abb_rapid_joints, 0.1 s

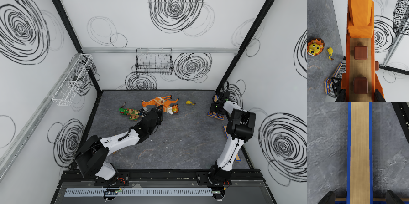R joints -18 121 88 -30 3 4, 481 -456 40, 42 -17 -89, -36 -93 1, 63. L joints -48 85 50 23 -22 -102, 354 8 237, 88 -43 -20, 23 3 97, 32. Camera -126 65 886, 64 -1 -77, 0 -100 1
T_ROB_R: MoveAbsJ [-17.5,121.5,88.2,-29.9,2.5,4.1], vmax, fine, tool0;
T_ROB_R: g_MoveTo 63.0;
T_ROB_L: MoveAbsJ [-47.7,85.4,49.6,23.1,-21.5,-102.2], vmax, fine, tool0;
T_ROB_L: g_MoveTo 31.6;

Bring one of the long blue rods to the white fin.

T_ROB_R: MoveAbsJ [-17.5,122.9,88.5,-29.8,2.1,4.4], vmax, fine, tool0;
T_ROB_R: g_MoveTo 64.0;
T_ROB_L: g_MoveTo 18.8;
